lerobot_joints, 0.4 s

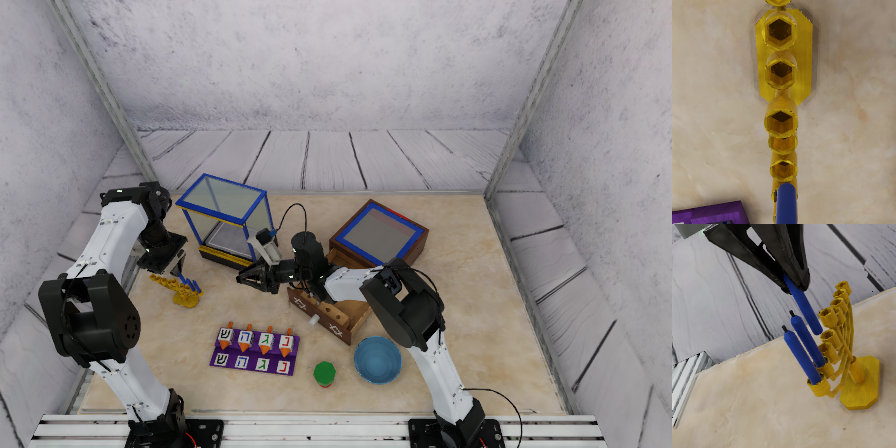R joints 45 128 79 39 -49 21, 318 184 147, -7 99 -11, 88 1 -47, 23. L joints 9 103 95 -82 0 -63, 327 348 154, -1 0 -100, 95 -33 -1, 8. Camera -141 -46 879, 65 0 -76, 0 -100 0
{"right_j1.pos": 44.5, "right_j2.pos": 127.9, "right_j3.pos": 78.6, "right_j4.pos": 39.5, "right_j5.pos": -49.3, "right_j6.pos": 21.1, "right_grip.pos": 25, "left_j1.pos": 8.7, "left_j2.pos": 103.1, "left_j3.pos": 95.2, "left_j4.pos": -82.3, "left_j5.pos": 0.5, "left_j6.pos": -62.9, "left_grip.pos": 9}

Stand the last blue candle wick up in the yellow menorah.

{"right_j1.pos": 44.5, "right_j2.pos": 127.9, "right_j3.pos": 78.6, "right_j4.pos": 39.5, "right_j5.pos": -49.3, "right_j6.pos": 21.1, "right_grip.pos": 26, "left_j1.pos": 8.7, "left_j2.pos": 102.3, "left_j3.pos": 91.8, "left_j4.pos": -79.2, "left_j5.pos": 0.7, "left_j6.pos": -63.0, "left_grip.pos": 4}
